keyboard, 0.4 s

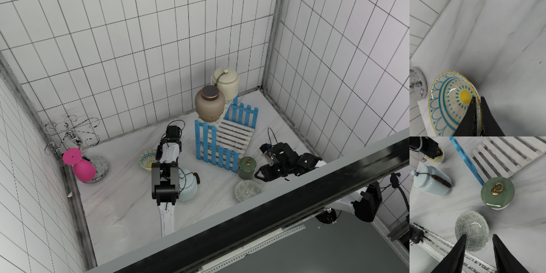R 235 1192 733, -58 77 27, 75 37 55, 45. L -203 1278 875, -38 86 34, 91 41 0, 6. Camera 1333, 0 79 62, 100 0 0

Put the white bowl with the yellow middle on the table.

R> d1 r3 L> r2 w1 i1 x6
